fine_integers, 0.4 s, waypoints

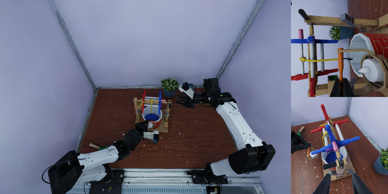R 349 -127 321, 34 80 -49, 93 -37 3, 38. L 268 62 193, 86 -46 -20, -21 3 -98, 8. Camera -104 50 895, 64 3 -77, 1 -100 -3
34888,-12720,32091,-19195,-13160,-11405,3792,26816,6214,19333,-11105,17191,-14703,765

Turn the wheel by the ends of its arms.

35769,-5851,33628,-14879,-15504,-12595,3760,26816,6214,19333,-11086,17196,-14731,0
